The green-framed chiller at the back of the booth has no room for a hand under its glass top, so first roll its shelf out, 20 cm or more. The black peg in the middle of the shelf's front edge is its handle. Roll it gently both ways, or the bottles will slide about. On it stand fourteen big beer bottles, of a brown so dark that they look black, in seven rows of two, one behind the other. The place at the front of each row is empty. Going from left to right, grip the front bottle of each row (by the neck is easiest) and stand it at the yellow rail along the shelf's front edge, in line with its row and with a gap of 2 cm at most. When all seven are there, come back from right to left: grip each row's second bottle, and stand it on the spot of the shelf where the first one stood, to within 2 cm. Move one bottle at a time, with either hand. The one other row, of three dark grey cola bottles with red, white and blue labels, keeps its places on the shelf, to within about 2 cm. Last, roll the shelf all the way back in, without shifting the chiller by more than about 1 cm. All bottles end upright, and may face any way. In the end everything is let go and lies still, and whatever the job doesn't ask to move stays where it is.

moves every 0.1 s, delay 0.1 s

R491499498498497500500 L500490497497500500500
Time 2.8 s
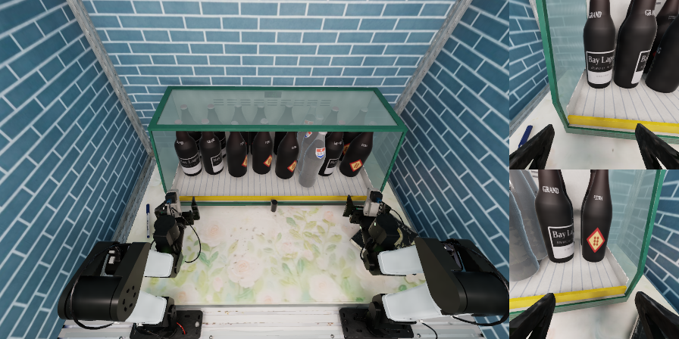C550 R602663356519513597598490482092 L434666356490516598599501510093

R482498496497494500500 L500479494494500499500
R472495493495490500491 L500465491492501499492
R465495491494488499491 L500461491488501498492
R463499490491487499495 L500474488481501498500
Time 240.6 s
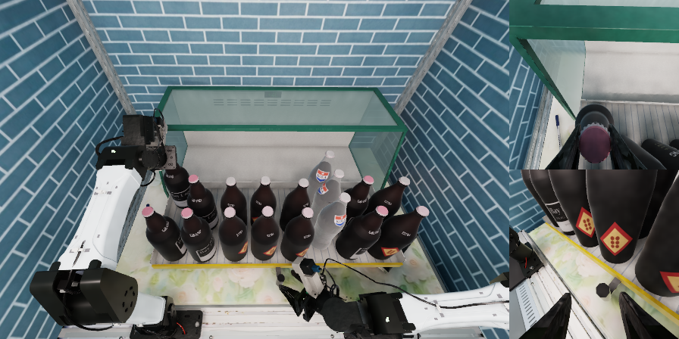C550 R523664288431546556570521568055 L432624369497571571600500504031

L499456504515500501490
L499457504515500501490
L500457504515500501490
L500457504515500501490
L499457504515500501490
L499457504515500501490
L499458504515500501490
L499459505515500501490
L499460507515500501490
L499460508516500501490
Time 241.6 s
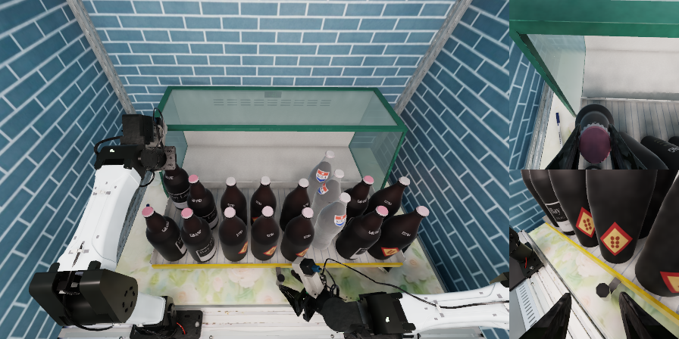C550 R523664288431546556570521568055 L432624367497572569600500504031

L500458507516500501490
L500456507516500501490
L500459503515500501490
L500467499513500501490
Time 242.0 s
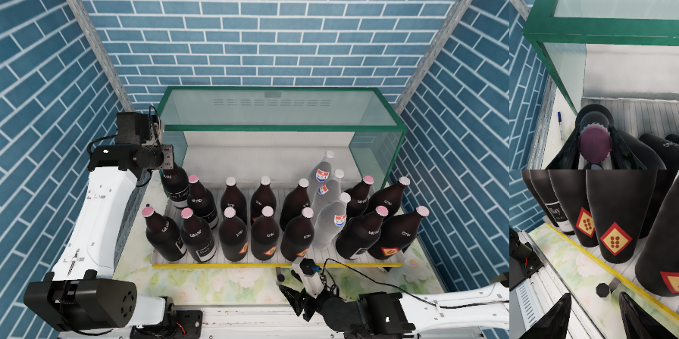C550 R523664288431546556570521568055 L432617365497569572600500504031

L500476492510499500490
L499483487508499500490
L499490484506499500490
L499497484505499500490
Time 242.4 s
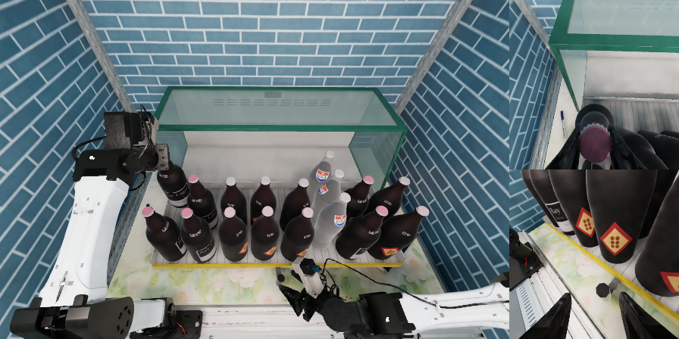C550 R523664288431546556570521568055 L432611357497566575600500505031

L499502494504499500490
L499507498504499500490
L498508503504499500490
L498507505505499500490
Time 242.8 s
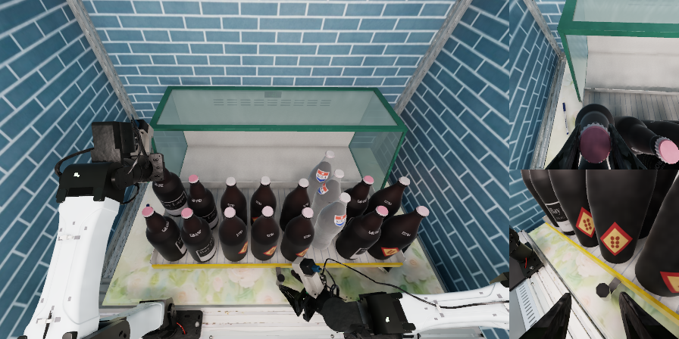C550 R523664288431546556570521568055 L432612348496567574600500505031

L498502510506499500490
L498501512506500500490
L499501514507500500490
L498503514506499500490
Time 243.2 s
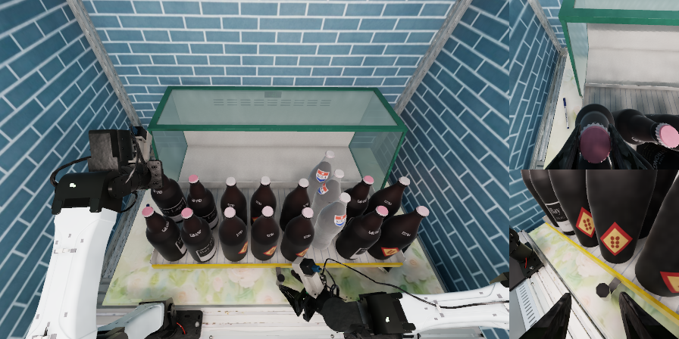C550 R523664288431546556570521568055 L432612344496568574600500506031

L499505513506500500490
L499503516506500500490
L499505517506500500490
L499505517506500500490
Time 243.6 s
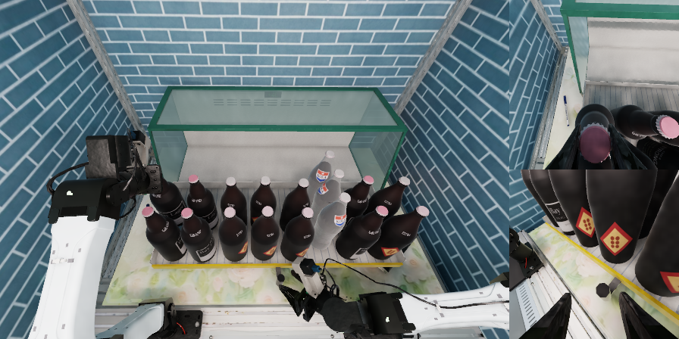C550 R523664288431546556570521568055 L432613342496568573600500506031

L499505519506500500490
L499503521506500500490
L498501524506500500490
L498500524506500500490
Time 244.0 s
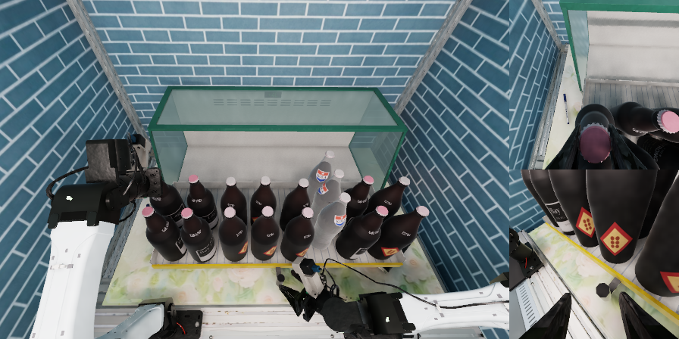C550 R523664288431546556570521568055 L431614340496568573600500506031

L499500524506500500490
L499500524506500500490
L499500524506500501490
L499497523507500501490
L499493522508500501490
L499487521509500501490
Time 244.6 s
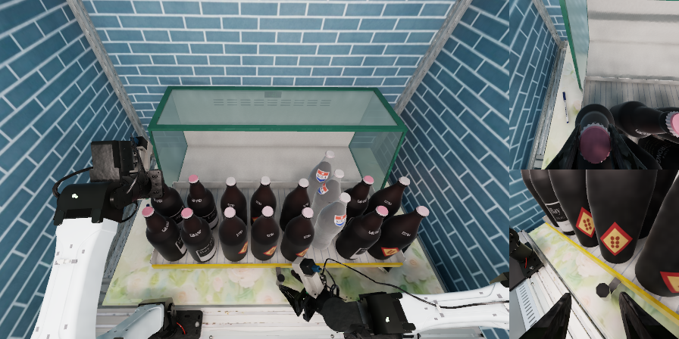C550 R523664288431546556570521568055 L431619341496571570600500506031

L499483519511500501490
L499480517512500501490
L499479516512500501490
L499480515511500501490
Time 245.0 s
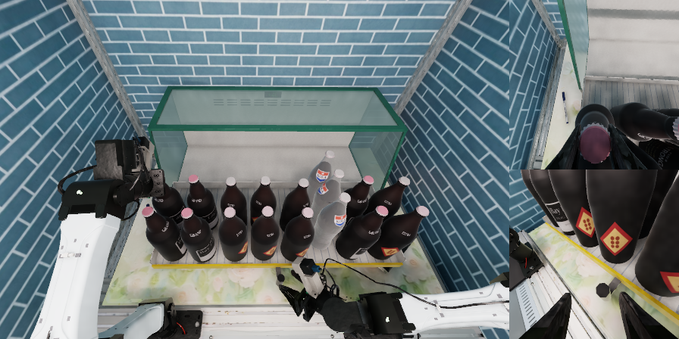C550 R523664288431546556570521568055 L431619343496571570600500506031

L499482513510500501490
L499482513510500500490
L499482513510500500490
L500489512508500500490
L501495511506500500490
L500502514503500500490
L500508517500500500490
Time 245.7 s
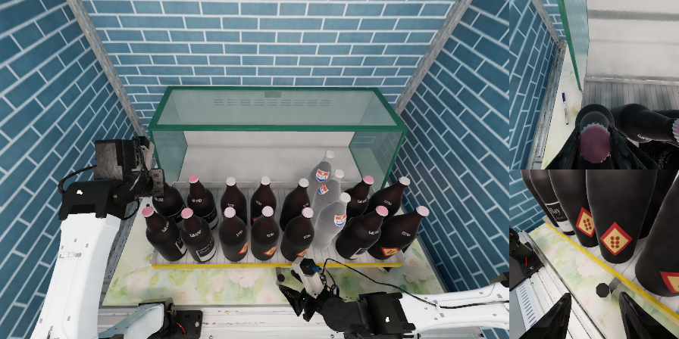C550 R523664288431546556570521568055 L431620343496571570600500506031

L499511519499500500490
L499513520497500500490
L500515509497500499490
L500517498497500499490
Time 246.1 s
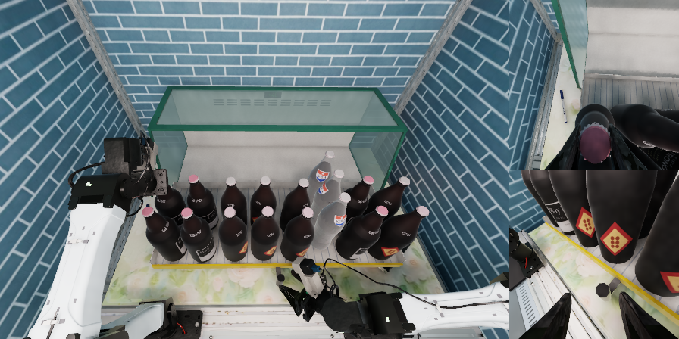C550 R523664288431546556570521568055 L431624346496574567600500506031

L501527485492500499490
L501538474487500499490
L502541472484500498490
L501541475483500498490
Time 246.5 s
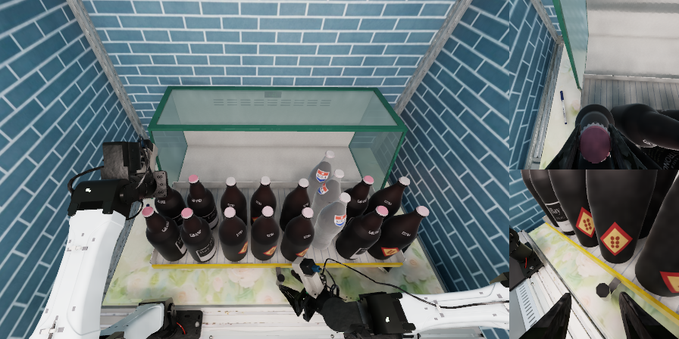C550 R523664288431546556570521568055 L431624344496572569600500506031

L501540478482500498490
L502540479482500498490
L502540479481500498490
L502540479481500498490
L502540479481500498490
L502540479482500498490
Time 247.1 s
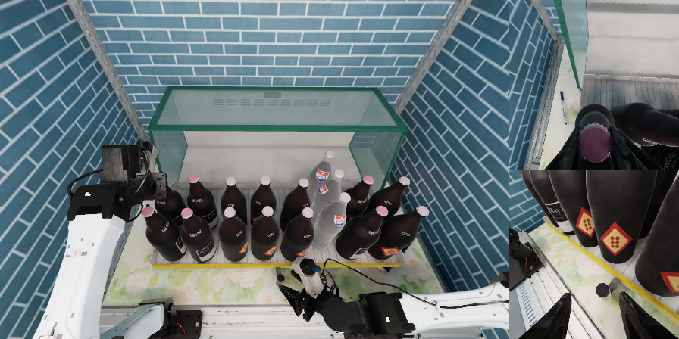C550 R523664288431546556570521568055 L431624343496572570600500506031

L502539480482500498490
L501521490490500499530
L500503499498500500530
L500492500501500500525
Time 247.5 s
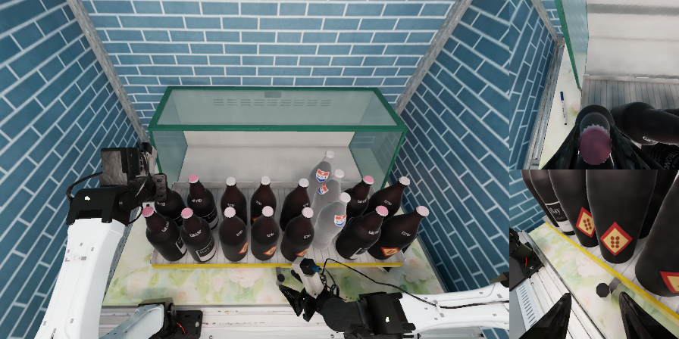C550 R523664288431546556570521568055 L431623344496569573600500506059

L500484496501500500500
L501473482500500500500
L501464471500500500500
L502476455494499499500
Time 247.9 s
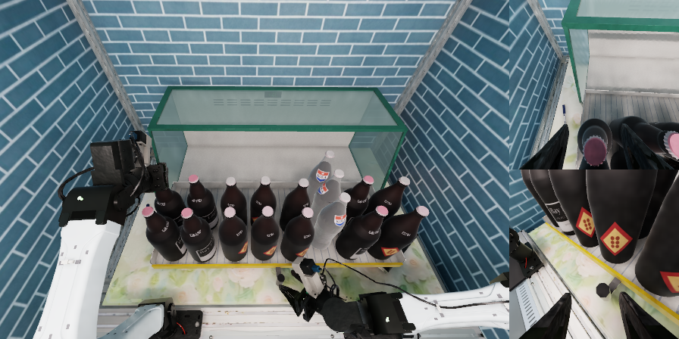C550 R523664288431546556570521568055 L431608346495556582600500506060

L502495443486498499500
L502513438479498498500
L501527451477498498500
L500530453476498498500
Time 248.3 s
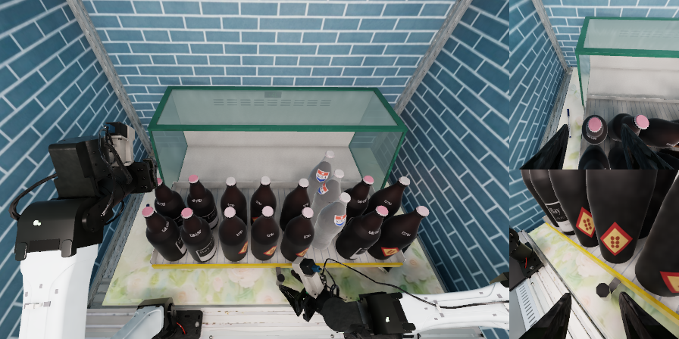C550 R523664288431546556570521568055 L432597335495552586600499506060

L500530454477497498500
L499525453478497498500
L500523454480497498500
L500524458480497498500
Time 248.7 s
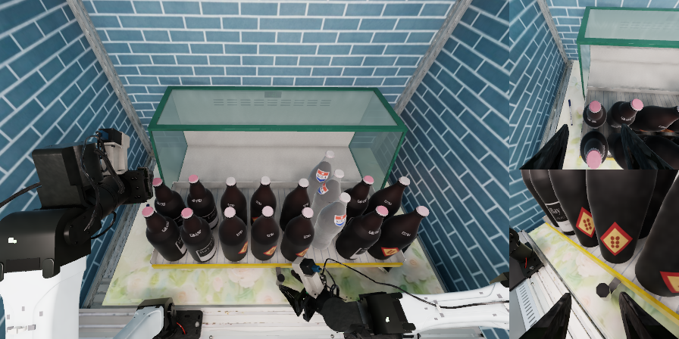C550 R523664288431546556570521568055 L432595326495556583600499507060

L499528466480498498500
L499528469480498498500
L499528471481498498500
L500526471481498499500
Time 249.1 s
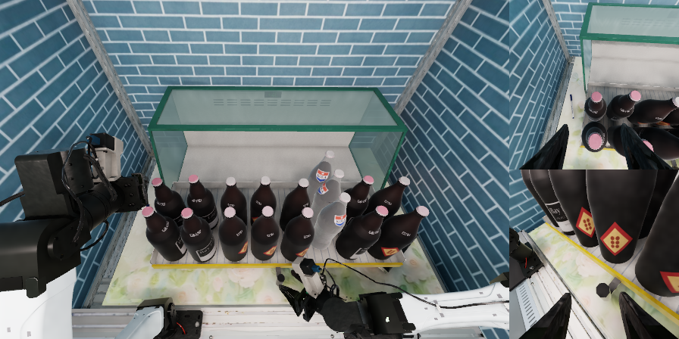C550 R523664288431546556570521568055 L432595322494559581600499508060

L500526472482498499500
L500525472482498499500
L500525472482498499500
L500525474483498499500
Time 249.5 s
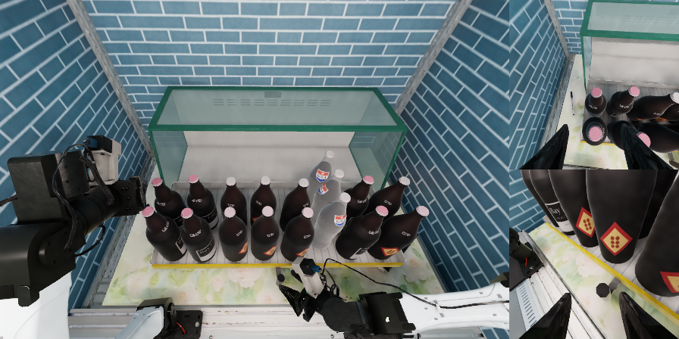C550 R523664288431546556570521568055 L432594319494560580600499508060

L499526476483498499500
L499527478483498499500
L499527480483498499500
L500525480484499499500
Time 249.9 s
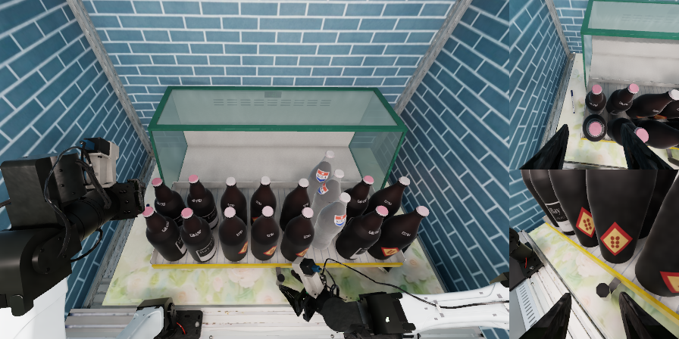C550 R523664288431546556570521568055 L432594317494560580600499509060

L499525481484499499500
L499524482485499499500
L500523485486499499500
L500520487488499499500
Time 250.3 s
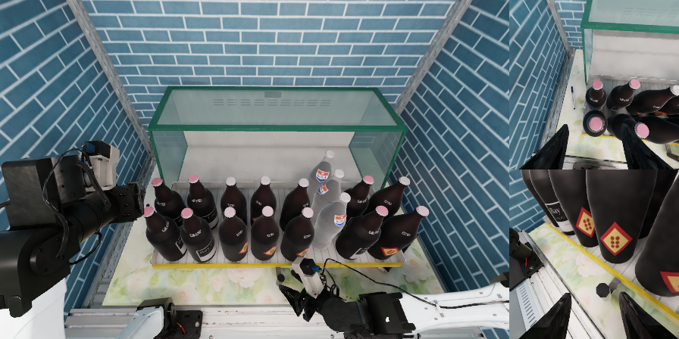C550 R523664288431546556570521568055 L432596316494564577600499509060

L501516488491500499500
L501511490493500499500
L501507493496500499500
L501504496
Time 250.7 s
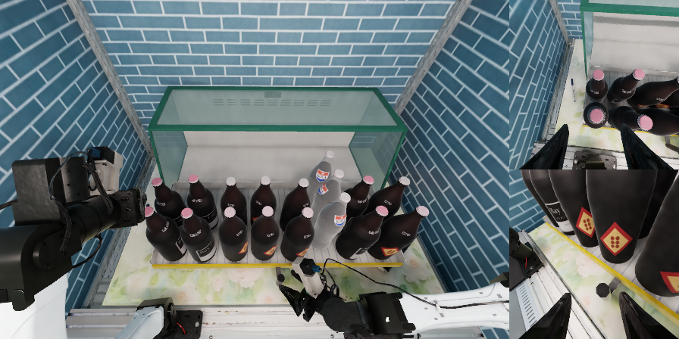C550 R523664288431546556570521568055 L432599313493569572600499510060

L500501498
hold
hold
hold
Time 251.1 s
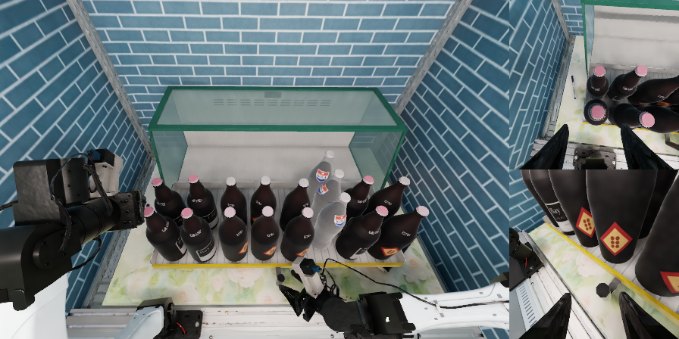C550 R523664288431546556570521568055 L431600313493571570599499511060

hold
hold
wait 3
R498505502500501497500
R497512504499502493500
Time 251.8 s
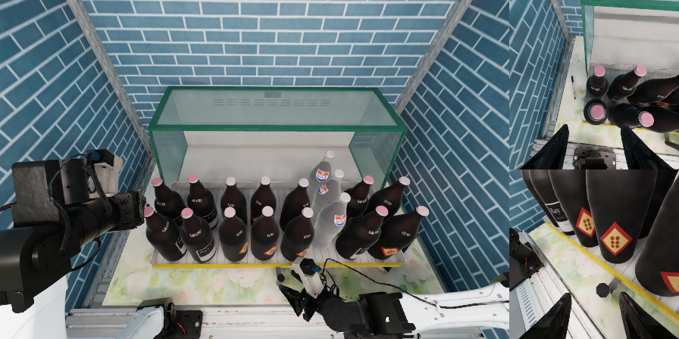C550 R523664288431546556570520568055 L431600312493570571599499510060

R495519507499503489495
R492521508499504487495
R491522509499504486494
R491523509499504486500
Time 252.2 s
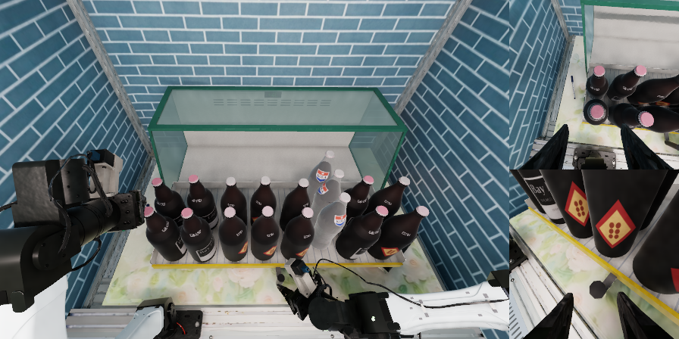C550 R522674290442557558574508566049 L431600312493571571599499510060

R493520508499505488500
R493515507499504490500
R496508505499503494460
R499503505500503497460
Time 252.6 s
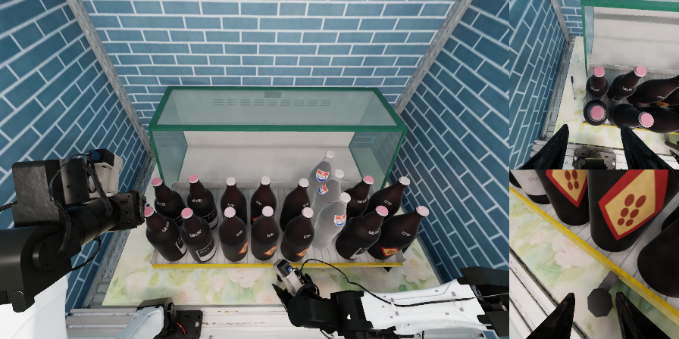C550 R520680292452564560577498564028 L431600313493570571599499510060

R501500502500502499472
R498500500498500500477
R499500500499501500477
R498500500499500500477
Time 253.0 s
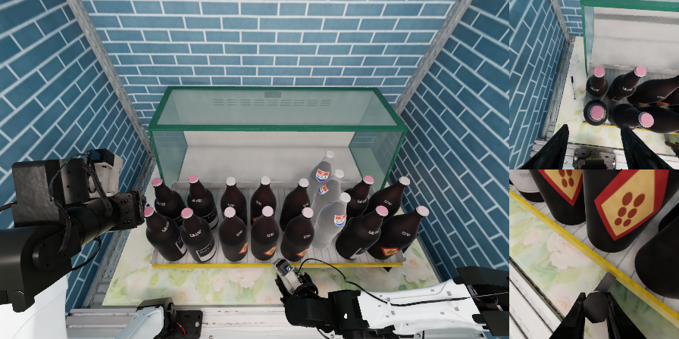C550 R520680292453564561578497563023 L431600313493570571599499510060

R498500504
R498500507
R498500516
R498500524
R498500535
R498500545
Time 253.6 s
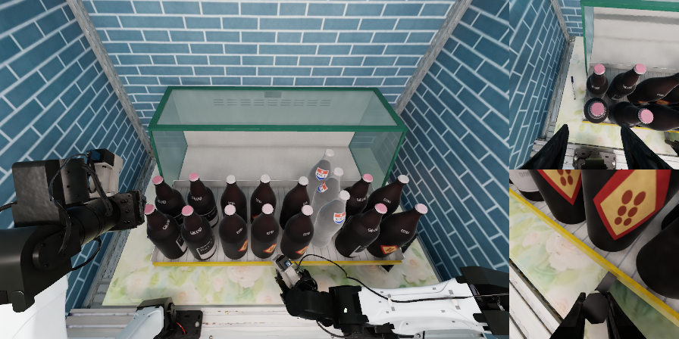C550 R520680296452566558577500564023 L431600313493570571599499510060

R497500552503501500490
R497497557504502501490
R497497546504503502490
R497497546504503502490
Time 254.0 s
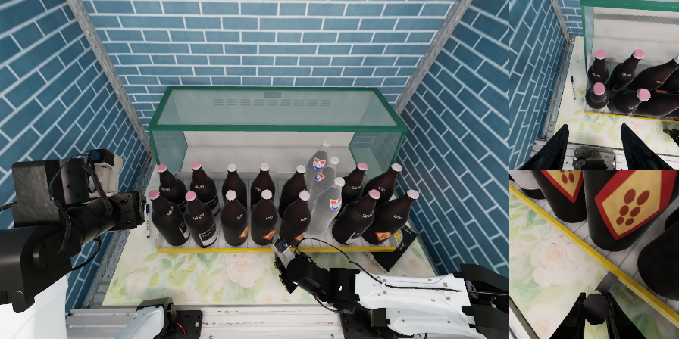C550 R520680309452567557576500565023 L431600313493570571599499510060

R497498547504503502490
R498501535503501501490
R498501538
R498501542
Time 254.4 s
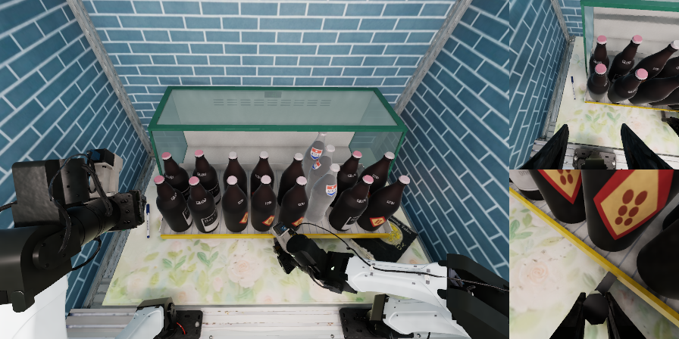C550 R520680319452566558577500564023 L431600313493570571599499510060

R498501534
R498501539
R498501544
R498501535
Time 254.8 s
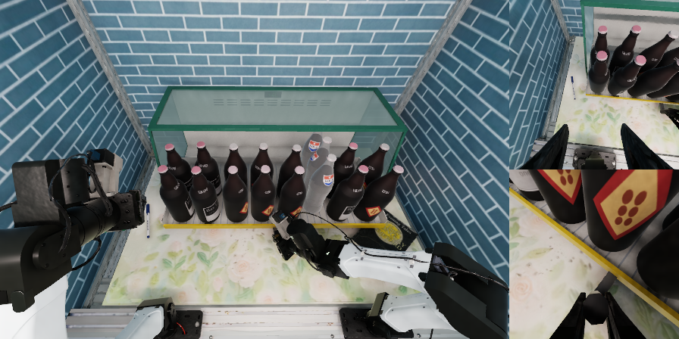C550 R520680330452566558577500564023 L431600313493570571599499510060

R498501540
R498501544
R498501536
R498501539
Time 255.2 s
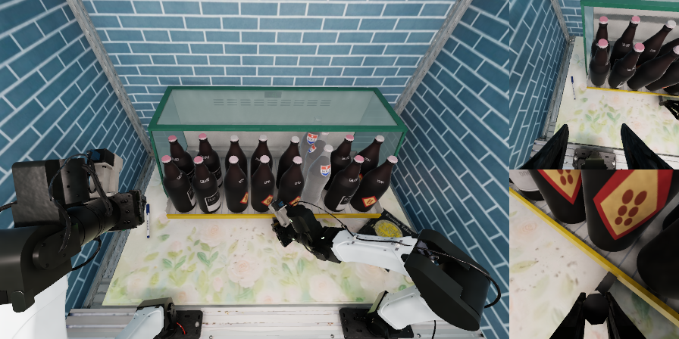C550 R520680341452566558577500564023 L431600313493570571599499510060

R498502541
R498502539
R498502537
R498502531
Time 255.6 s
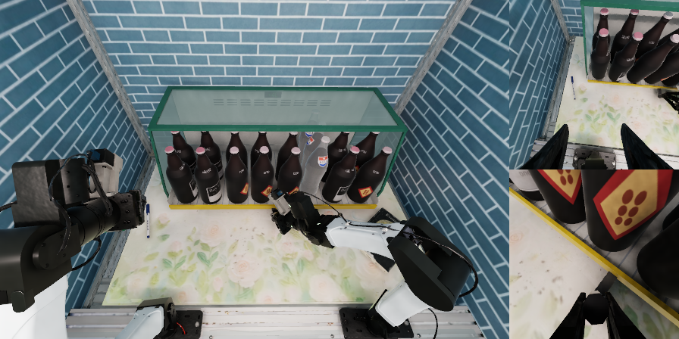C550 R520680351452566558577500564023 L431600313493570571599499510060

R498502524
R498502517
R498503512
R499503510
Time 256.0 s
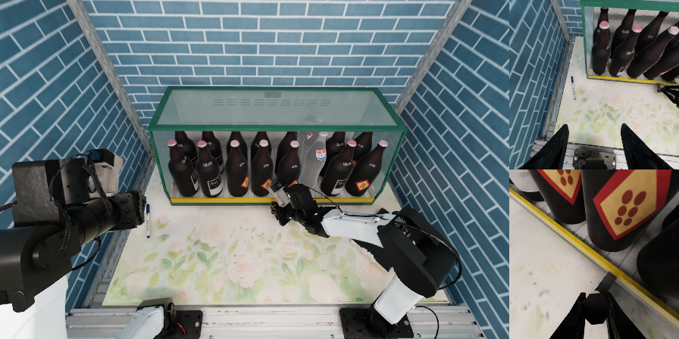C550 R520680357452566558577500564023 L431600313493570571599499510060

R499503510
R498503511
R498503513
R498503512
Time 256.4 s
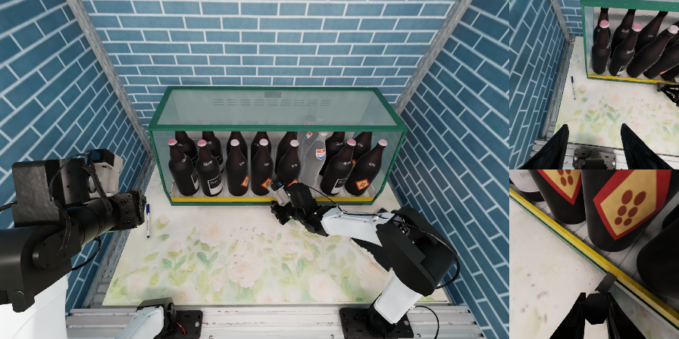C550 R520680358452566558577500564023 L431600313493570571599499510060

R498503511
R498503508501501500528
R498503507501501500528
R498502507501501500522
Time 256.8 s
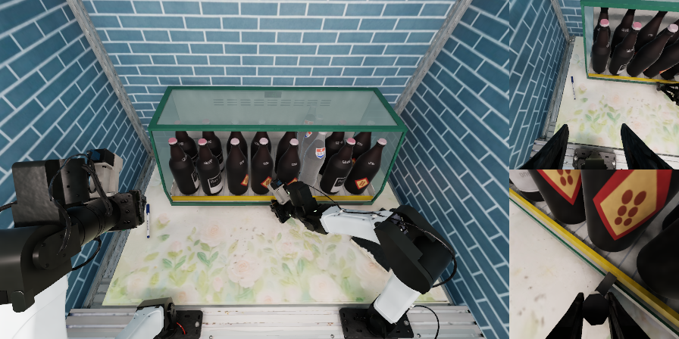C550 R520681359453566558577500564049 L431600313493570571599499510060

R499500505
R499497504
R499498503
R502488498502501502506
